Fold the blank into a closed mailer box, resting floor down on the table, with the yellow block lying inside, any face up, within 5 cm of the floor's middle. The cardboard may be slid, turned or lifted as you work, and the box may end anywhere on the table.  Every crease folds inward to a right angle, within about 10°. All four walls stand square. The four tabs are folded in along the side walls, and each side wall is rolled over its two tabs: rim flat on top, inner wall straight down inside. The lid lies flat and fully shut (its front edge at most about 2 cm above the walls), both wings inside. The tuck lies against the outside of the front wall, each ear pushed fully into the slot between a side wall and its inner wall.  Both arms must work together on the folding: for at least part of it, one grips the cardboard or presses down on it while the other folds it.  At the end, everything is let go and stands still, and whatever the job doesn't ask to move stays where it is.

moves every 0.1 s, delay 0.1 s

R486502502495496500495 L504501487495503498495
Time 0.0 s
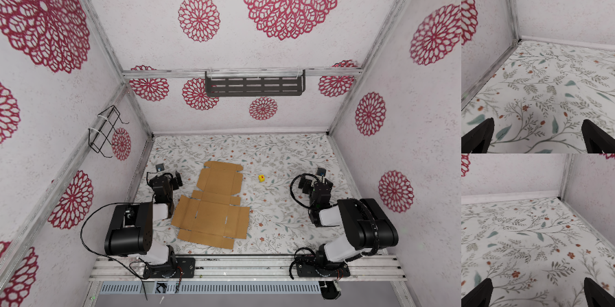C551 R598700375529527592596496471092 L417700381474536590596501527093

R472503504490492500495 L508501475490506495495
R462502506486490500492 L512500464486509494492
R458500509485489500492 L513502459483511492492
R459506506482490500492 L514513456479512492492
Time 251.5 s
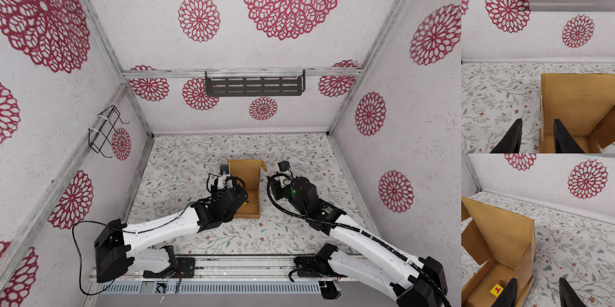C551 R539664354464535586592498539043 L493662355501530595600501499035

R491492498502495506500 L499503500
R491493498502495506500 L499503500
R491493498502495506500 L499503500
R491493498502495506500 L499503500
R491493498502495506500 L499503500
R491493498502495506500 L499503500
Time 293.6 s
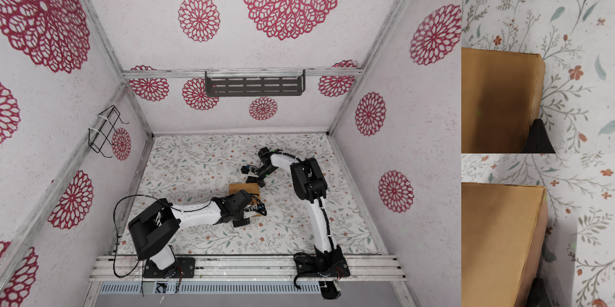C551 R514721372427563473477515596000 L516716333545586524515520403000

R499500498 L496521497
L496519497
L496518497500499503500
L495518497500499503500
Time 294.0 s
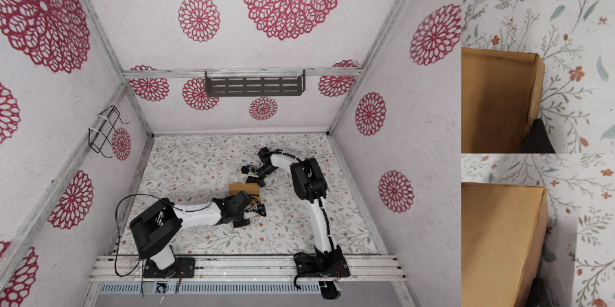C551 R514721372427563473477515596000 L516717333546586525515520403000

L495518497500499503500
L494518497500499504500
L494517497500499504500
L493517497500499504500
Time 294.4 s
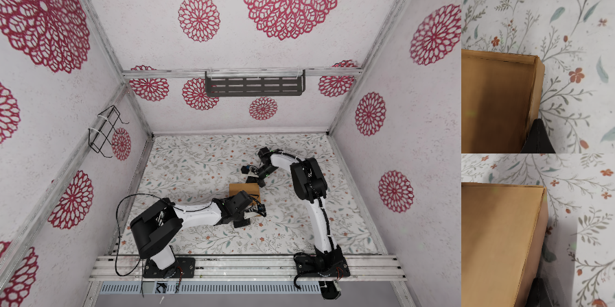C551 R514721372427563473477515596000 L516717333546585525515520403000

L493517497500499504500
L493517497500499504500
L493517497500499504500
L493517497500499504500
L493517497500499504500
L492516497499499504500
L491514497499499505500
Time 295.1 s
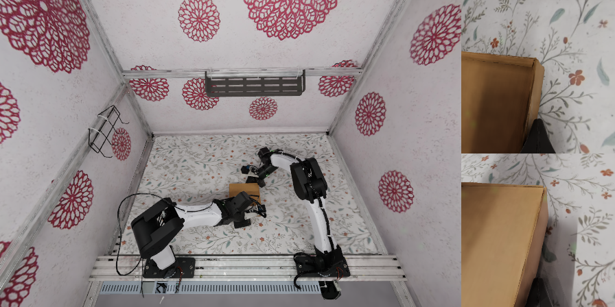C551 R514721372427563473477515596000 L517718333547585526516521403000

L491511497499499505500
L490510497498499505500
L490510497498499505500
L490509497498499505500
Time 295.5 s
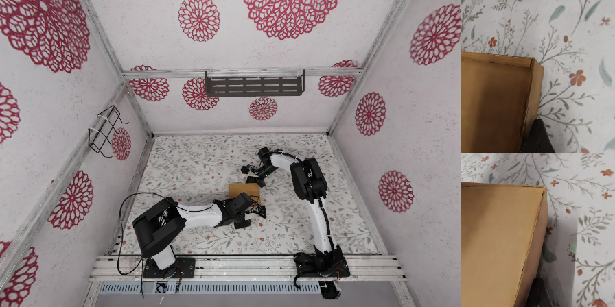C551 R514721372427563473477515596000 L517719333547585526515521404000

L490509497498499505500
L490509497498499505500
L490509497498499505500
L490509497498499505500
L490509497498499505500
L490509497498499504500
L491508498498499504500
L492506498498499504500
L493505498499499503500
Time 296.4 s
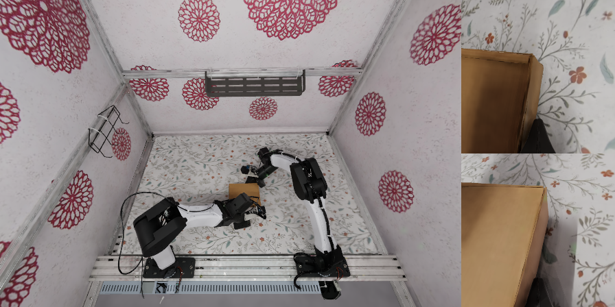C551 R514721372427562473477515596000 L517720332545585526515521403000

L493504498499499503500
L493504498499499503500
L493504498499499503500
L494503498
L494504498
L494503498
L494503498
L494503498
L494503498
L494503498
L495503498
L496502499
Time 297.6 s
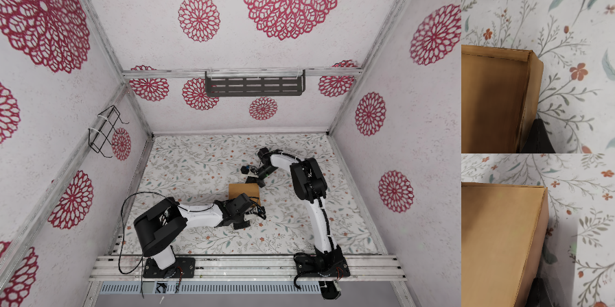C551 R513721372427562473477515596000 L516721332544586526515521404000

L498501499
hold
hold
hold
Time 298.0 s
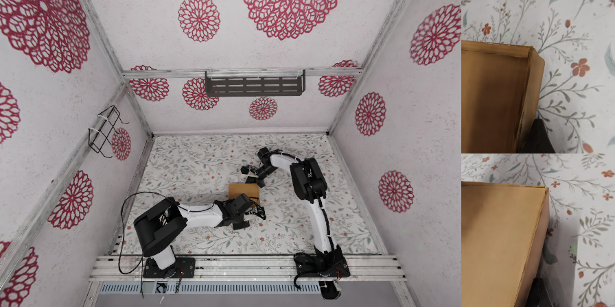C551 R513721371427562473477515596000 L515722332542587526516522404000

hold
R499499504
R498497507
R497490508
R496485508
R496482509 L502499499
R496480509 L502498499
